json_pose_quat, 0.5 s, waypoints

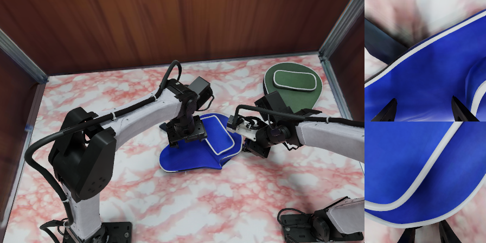R 248 -154 21, 14 37 -92, 89 -46 -5, 28. L 260 33 49, -11 -6 -99, 21 -98 4, 69. Camera 0 2 729, 44 6 -89, -3 -100 -9
{"right": {"position": [0.248, -0.154, 0.021], "rotation": [0.126, -0.840, -0.503, -0.157], "gripper": 0.028}, "left": {"position": [0.260, 0.033, 0.049], "rotation": [0.024, 0.992, 0.107, -0.056], "gripper": 0.069}}

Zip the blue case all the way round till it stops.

{"right": {"position": [0.294, -0.150, 0.029], "rotation": [0.127, -0.723, -0.666, -0.134]}, "left": {"position": [0.251, 0.038, 0.035], "rotation": [0.009, 0.992, 0.104, -0.076], "gripper": 0.070}}
